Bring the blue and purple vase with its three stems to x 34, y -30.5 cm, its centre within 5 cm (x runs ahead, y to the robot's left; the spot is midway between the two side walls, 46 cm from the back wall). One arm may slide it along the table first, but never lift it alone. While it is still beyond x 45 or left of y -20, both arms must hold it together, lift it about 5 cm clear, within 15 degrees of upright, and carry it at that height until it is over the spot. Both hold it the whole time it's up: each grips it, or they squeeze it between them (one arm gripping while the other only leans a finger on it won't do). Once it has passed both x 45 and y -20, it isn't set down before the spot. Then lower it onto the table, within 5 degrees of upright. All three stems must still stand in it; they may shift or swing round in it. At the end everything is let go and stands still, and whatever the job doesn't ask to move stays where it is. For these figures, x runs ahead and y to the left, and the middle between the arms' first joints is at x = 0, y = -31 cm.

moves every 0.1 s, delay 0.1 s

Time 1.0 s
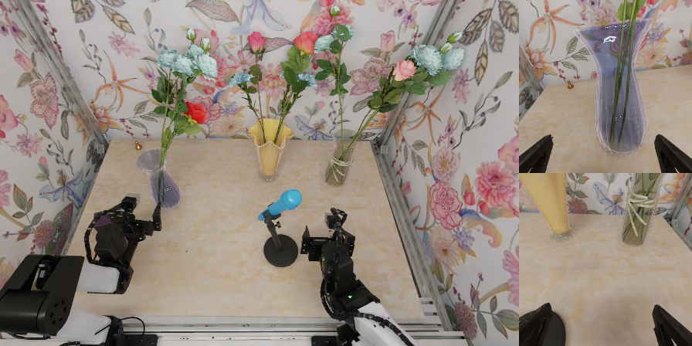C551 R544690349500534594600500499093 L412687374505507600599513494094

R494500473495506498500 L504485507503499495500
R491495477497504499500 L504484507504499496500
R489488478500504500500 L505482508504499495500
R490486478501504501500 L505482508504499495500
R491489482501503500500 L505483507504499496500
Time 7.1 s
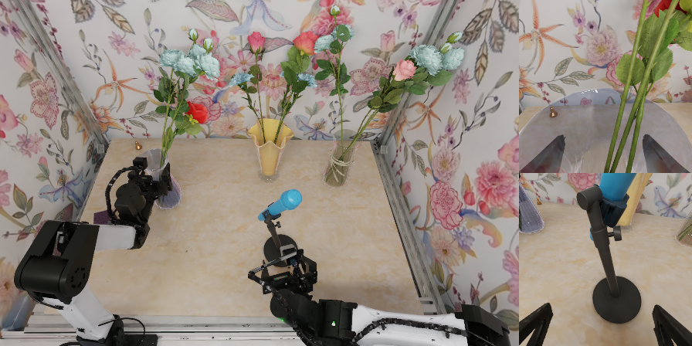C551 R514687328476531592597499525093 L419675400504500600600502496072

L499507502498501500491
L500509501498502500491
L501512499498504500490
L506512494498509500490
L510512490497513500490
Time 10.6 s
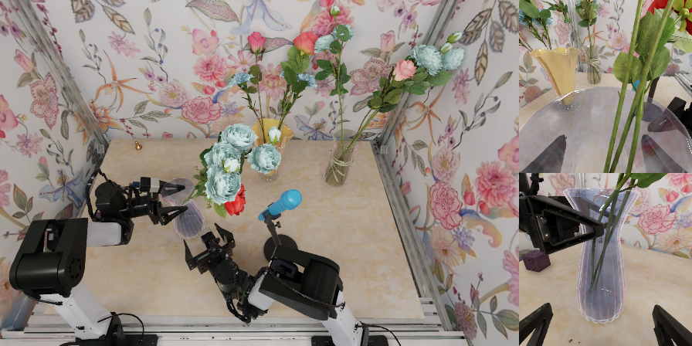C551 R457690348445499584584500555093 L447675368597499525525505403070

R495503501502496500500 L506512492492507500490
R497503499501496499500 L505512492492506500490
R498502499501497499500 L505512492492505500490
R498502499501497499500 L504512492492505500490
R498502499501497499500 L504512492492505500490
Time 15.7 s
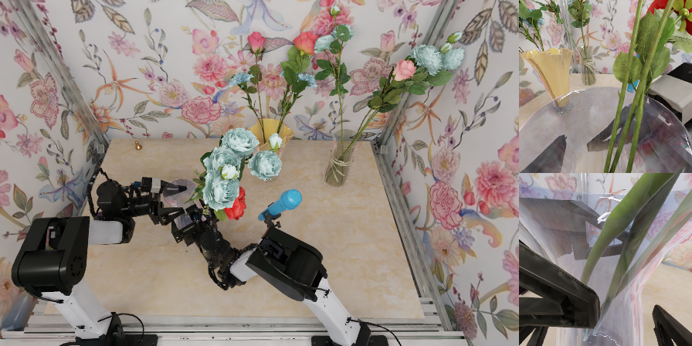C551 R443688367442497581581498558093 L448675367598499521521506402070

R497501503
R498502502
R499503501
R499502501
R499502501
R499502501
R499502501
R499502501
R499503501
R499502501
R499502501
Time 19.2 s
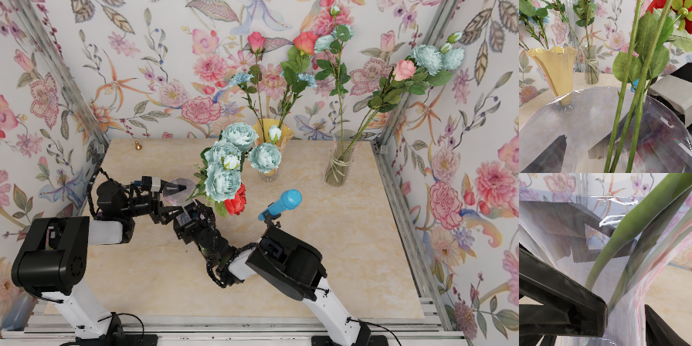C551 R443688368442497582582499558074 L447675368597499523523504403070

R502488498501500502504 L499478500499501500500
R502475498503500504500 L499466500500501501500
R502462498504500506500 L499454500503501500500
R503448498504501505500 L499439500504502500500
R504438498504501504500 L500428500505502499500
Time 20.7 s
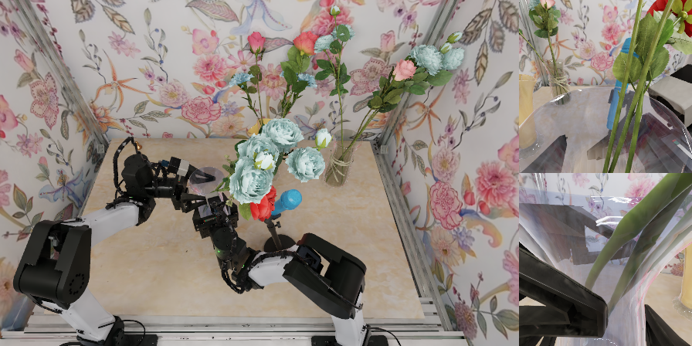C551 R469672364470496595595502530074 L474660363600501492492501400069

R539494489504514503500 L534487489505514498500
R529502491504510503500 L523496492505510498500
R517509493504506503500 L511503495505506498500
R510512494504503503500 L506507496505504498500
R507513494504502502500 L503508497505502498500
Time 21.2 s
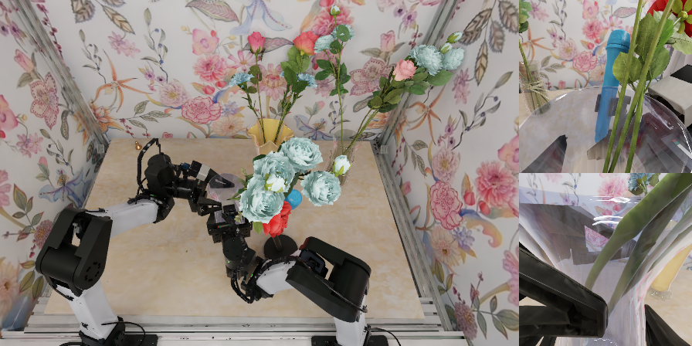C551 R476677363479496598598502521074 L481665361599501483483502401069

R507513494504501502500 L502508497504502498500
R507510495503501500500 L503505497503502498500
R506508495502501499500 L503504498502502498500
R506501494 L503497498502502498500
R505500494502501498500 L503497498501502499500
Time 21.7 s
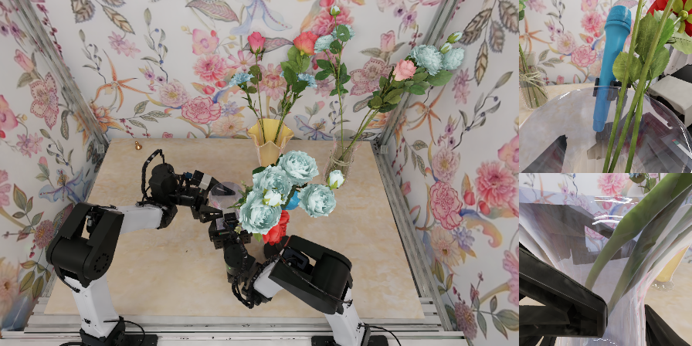C551 R476685363479497598598501521074 L481673361599501483483501401069

R506499495 L503497498
R506500495502501498500 L503499498500502499500
R506500495501501498500 L503498498
R505500495 L503499498
R505498495 L502499497
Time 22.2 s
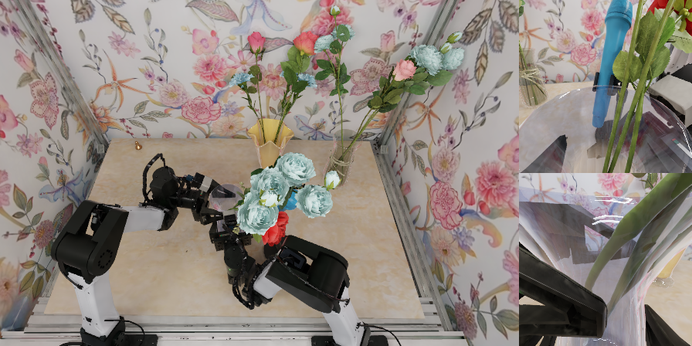C551 R476688363479499598598500521074 L481675361599500483483500401069

R505499495502501498500 L502501497
R505499496502501498500 L502501498
R505498496 L503500498
R504498496 L503500498
R504498495 L503500498
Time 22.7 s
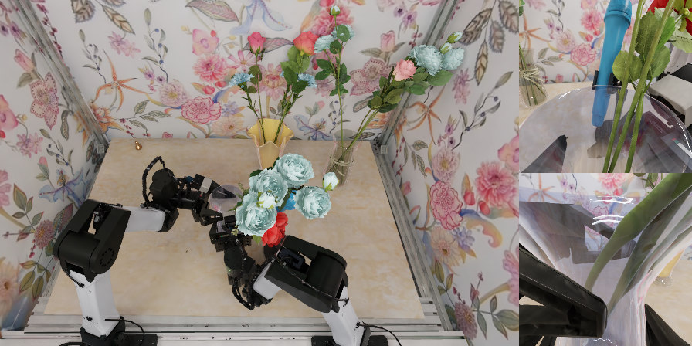C551 R476688362479498598598500521074 L481676361599500483483501401069

R504498495 L503500498
R504498495 L503500498
R504498495 L503500498
R504498495 L502500498
R504498496 L502500499
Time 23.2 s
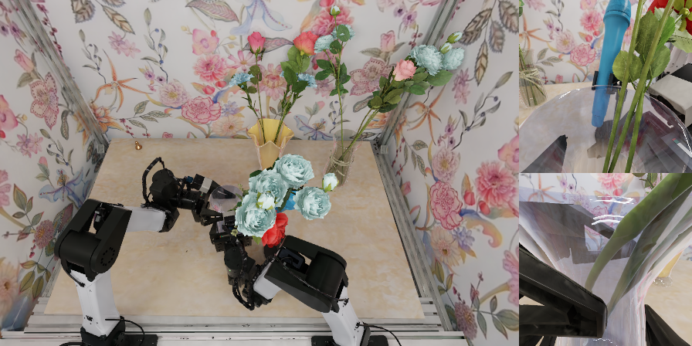C551 R477688362480498598598499520074 L481676360598500483483502402069

R504498498
R502498499
R501498499
R501498499 L498500501
R501498499 L498500501
R501498500 L498500501
R501498499
R501498499
R500498499
R501498499
R501498499
R501498499
R501498499
R501498499
R501498499
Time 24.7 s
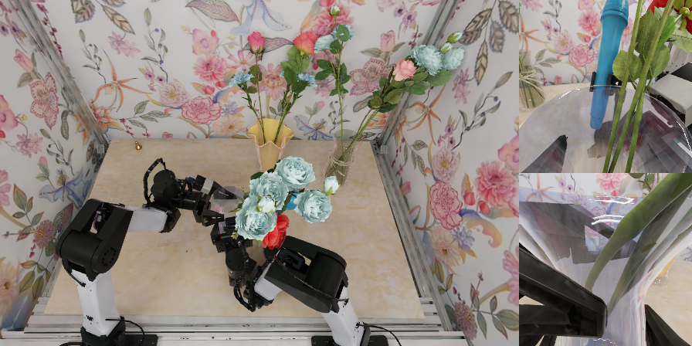C551 R478688362480498598598498520074 L482676360598499482482503402069

R501498499
R501498500
R501498500
hold
hold
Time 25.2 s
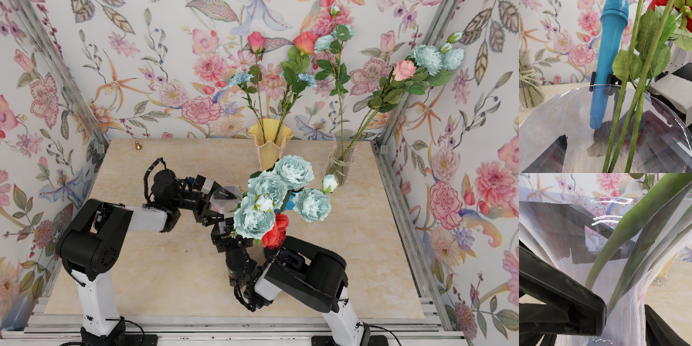C551 R478688362480497598598498520074 L482676360598500481481502402068

R499499500501500501519 L500500501
R498499500500500501519 L500501501499499501500
R499499496500500502513 L500501503
R499500492 L501501504501497500500
R502501481498500503500 L501501504501496500500
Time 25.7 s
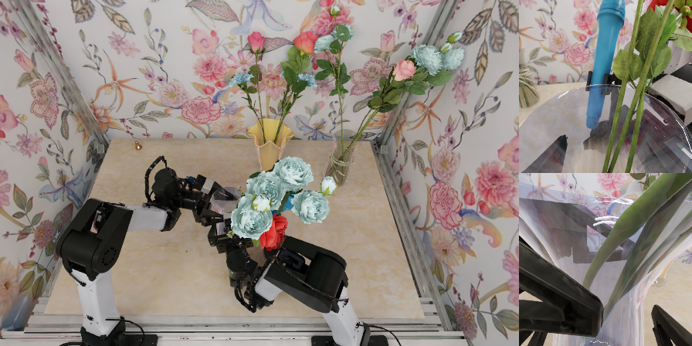C551 R478689360479499598598494521092 L482676359598500478478501402068

R504499472498501504500 L501501504501495500500
R506496465498502505500 L500501504501495500500
R508494466498504506500 L500501505500495500500
R508494477499504507500 L500501505500495500500
R508496482498505507500 L501500504501495500500
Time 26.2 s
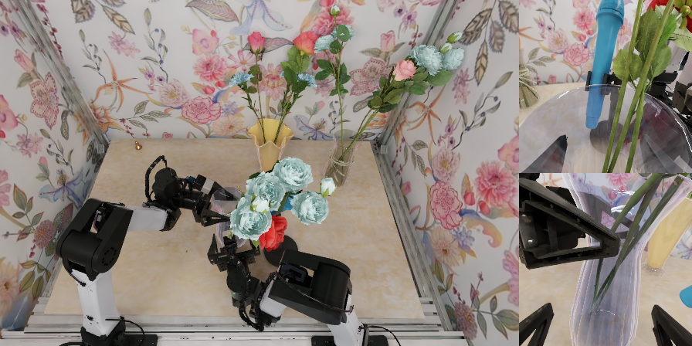C551 R479690346477501597597491523092 L482676359598500478478501402068

R508498485498506507500 L501500504501495500500
R507497485498506507500 L501501504501495500500
R505497485499505507500 L500501505501495500500
R506497489499504506500 L500500505501495500500
R506497491499504506500 L500501505500495500500
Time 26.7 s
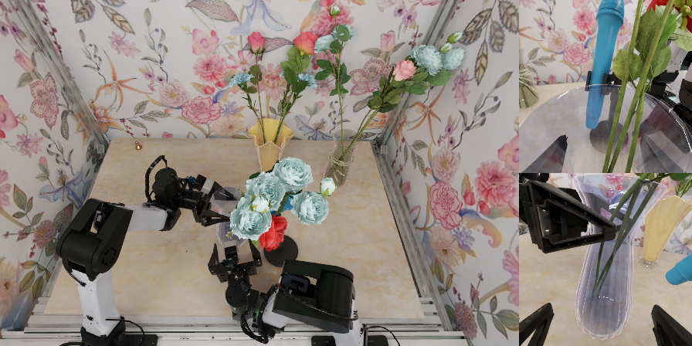C551 R481691341480502598597491521092 L482676359597500478478501403068

R505496492499504507500 L501501504500495500500
R503496492499504507500 L501501504501495500500
R503497491499504507500 L501501504501495500500
R503497493498503506500 L500501505500495500500
R503496496499503506500 L500501505500495500500
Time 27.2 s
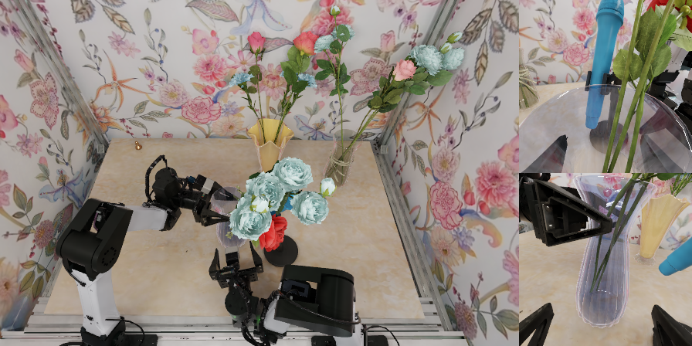C551 R482692337481503598598492519092 L482676359597500478478501403068

R502496499499503506500 L500500505501495500500
R501497500499503506500 L501500504501495500500
R501498500499502506500 L501501504500495500500
R500497500499502506500 L501501504500495500500
R500497500500502506500 L500500505501495500500
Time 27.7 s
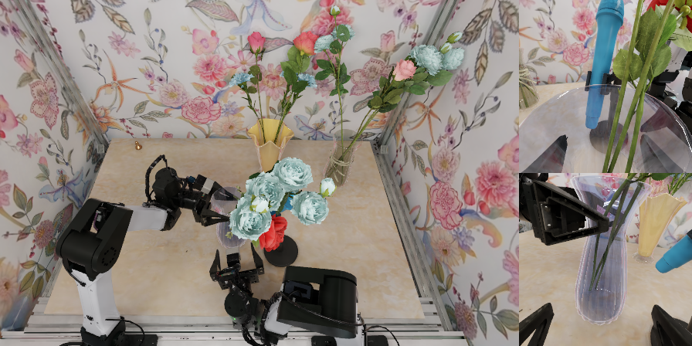C551 R482691337482503598598493518092 L482676359597500478478501403068

R500497500500502505500 L500500505501495500500
R500496500500502506500 L500501505501495500500
R500496500500502506500 L501501504500495500500
R500496500500502506500 L501501504500495500500
R499496500500501506500 L501501504500495500500
R499496500500501506500 L500501505500494500500
R499496499500501506500 L500501505500494500500
R499496500500501506500 L500501505500495500500
R499496500500502506500 L501501504500495500500
R499496500500502506500 L501501504500495500500
R499496500500501506500 L501500504500495500500
R499496500500501506500 L500500505501494500500
R499496500500501506500 L500500505501494500500
R499496499500501506500 L500501505500495500500
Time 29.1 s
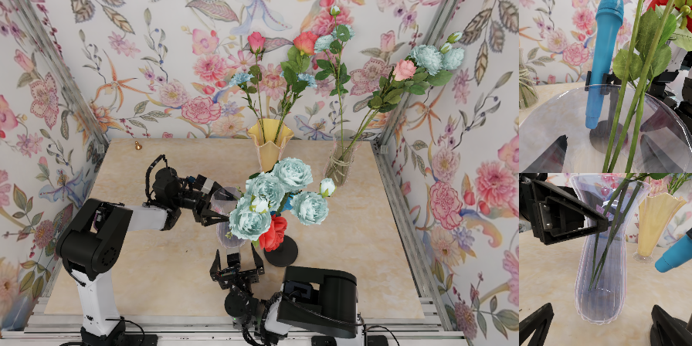C551 R482691337482503598598493518092 L482676359597500477477501403068

R499496499500501506500 L500500504500495500500
R499496500500501505500 L501501504500495500500
R499496500500501505500 L501501504500495500500
R499497500500501505500 L501501504500495500500
R499497500499501505500 L500500505500495500500
R499497500499501505500 L500500505500495500514
R499497500500501505500 L500501504500495500505
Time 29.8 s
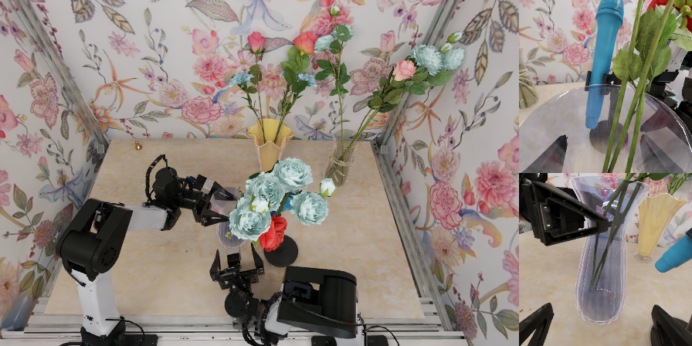C551 R482691337482503598598494518092 L482676359597500477477499403075

R499496500500501504500 L501500504501495499500
R499496500500501504500 L501498505503495499495
R499497500500501504500 L501496506505495498500
R499497500500501504500 L501496506506495498500
R499497500500501504500 L501496506506495498500
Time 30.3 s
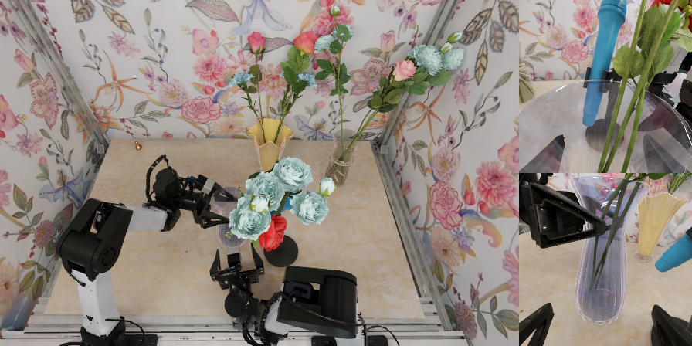C551 R482691337482503598598494518092 L482677359597500477477496403073

R499497500500501504500 L501497506506495498500
R499497500500501504500 L501497506506495498500
R499496500500501504500 L501495506506495498521
R499497500500501504500 L501494506506495498521
R499497500500501504500 L495493506506493498512
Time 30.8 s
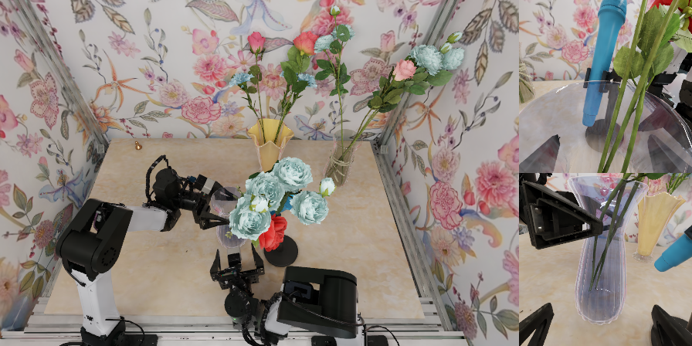C551 R483691337483503598598495517092 L482677359597500477477495403092

R498497500500501503500 L489493506506491498500
R498497500 L474492506505487499500
R498497500 L463487507507483498500
R498497500 L467484507509484498500
R497497500 L470485506510485498500
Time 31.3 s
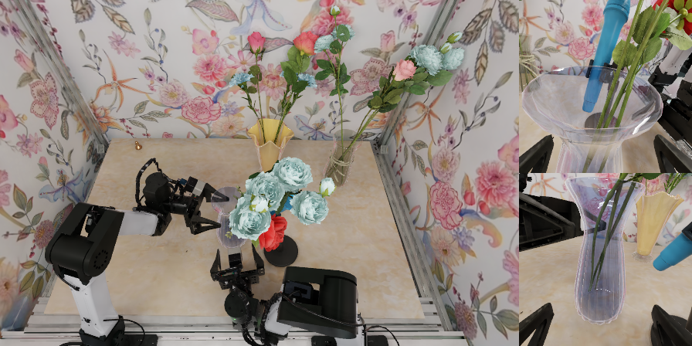C551 R483691337483503599598496517092 L472677358599501487487491401093

R497497500 L475488505509486499500
R497497500 L475490504509486499500
R497497501 L477489506510487499500
R497497501 L482490506510488499500
R498498500 L486491505510490499500
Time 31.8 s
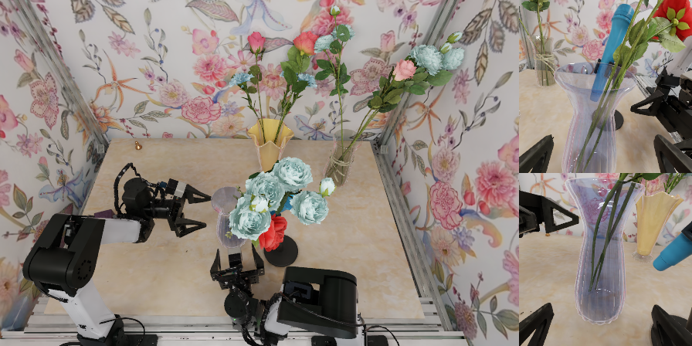C551 R483691337483502599599496517092 L463677357600501498498490401093

R498498500 L488491505510490499500
R498498500 L488489506510491500500
R498498500 L488489506510491500500
R498498500 L488489505510491500500
R498498500 L489492504509491500500
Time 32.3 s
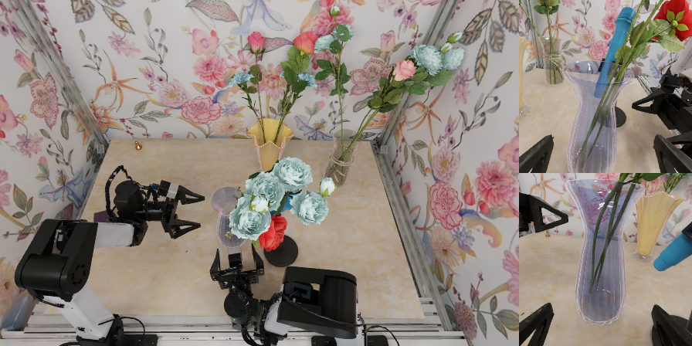C551 R483691337484502599599497517092 L459676357600501502502491400093

R499499500 L492494505508492500500
L495493506509493500500
L497492507509494500500
L497492507509494500500
L497492506509494500500
L497492507509494500500
L497492507509494500500
L497492507509494500500
L497492507509494500500
L497492507509494500500
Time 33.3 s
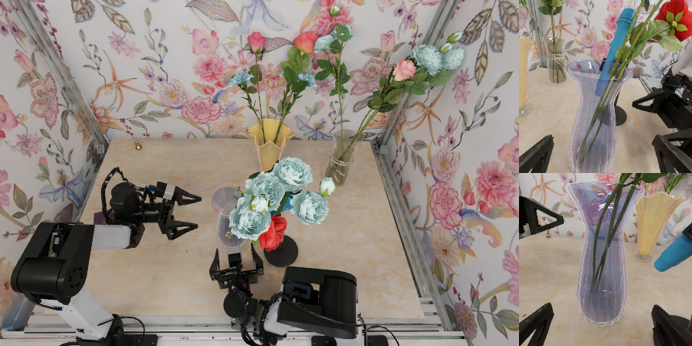C551 R482690337484502599599498516092 L458676357600501504504491401093

L498493505509495500500
L499495503507496500500
L499497502504498500500
L500499502
hold
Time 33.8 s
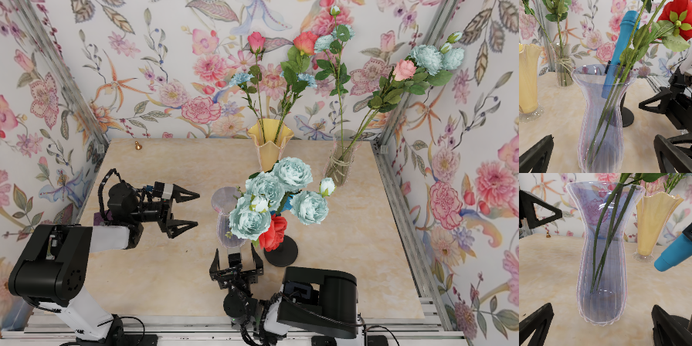C551 R482690337484502599599497516092 L457674358600500508508497400093

hold
hold
hold
hold
hold
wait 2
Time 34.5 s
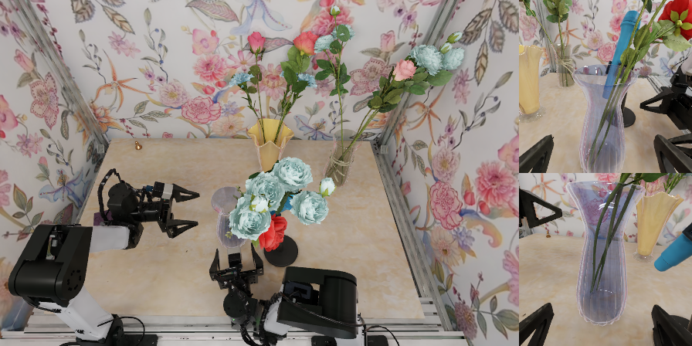C551 R482690337484502599599497516092 L457674358600500509509498400093

hold
hold
hold
hold
hold
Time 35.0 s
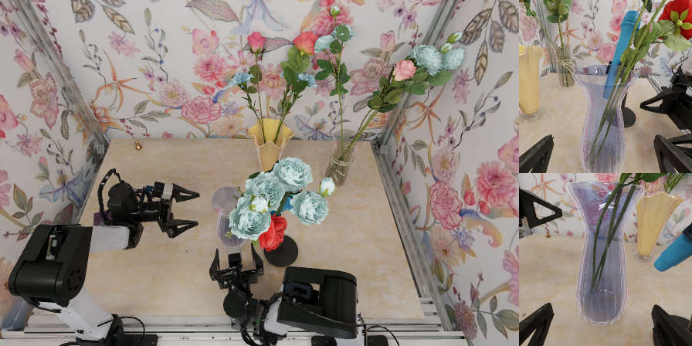C551 R482690337484502599599497516092 L457674358600500509509498400093

hold
hold
hold
hold
hold
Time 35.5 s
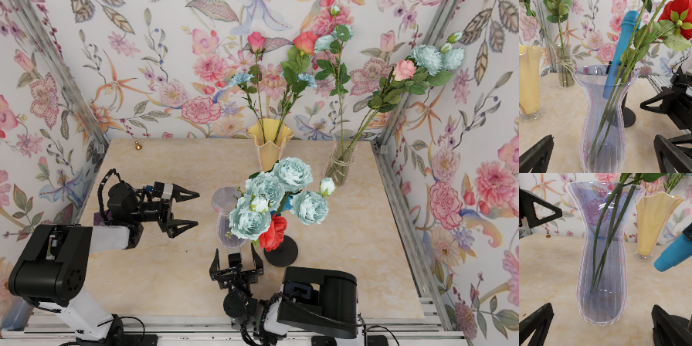C551 R482690337484502599599497516092 L457674358600500509509498400093

done
